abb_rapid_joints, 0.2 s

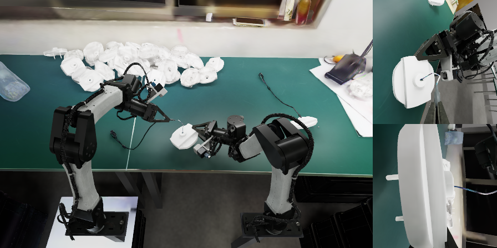R joints 23 112 36 59 -41 -100, 353 -42 83, 41 88 -22, 11 20 97, 18. L joints -14 113 87 -57 65 25, 342 71 168, -16 -89 -42, -60 -25 76, 3. Camera -160 -6 880, 56 0 -83, 1 -100 0
T_ROB_R: MoveAbsJ [22.9,111.9,36.1,58.7,-40.8,-100.3], vmax, fine, tool0;
T_ROB_R: g_MoveTo 18.4;
T_ROB_L: MoveAbsJ [-13.6,112.9,87.1,-56.6,64.8,24.6], vmax, fine, tool0;
T_ROB_L: g_MoveTo 2.8;

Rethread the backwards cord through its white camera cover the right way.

T_ROB_R: MoveAbsJ [22.8,107.5,39.4,46.6,-40.8,-104.7], vmax, fine, tool0;
T_ROB_R: g_MoveTo 6.4;
T_ROB_L: MoveAbsJ [-15.6,119.2,97.9,-70.4,54.8,39.6], vmax, fine, tool0;
T_ROB_L: g_MoveTo 0.0;
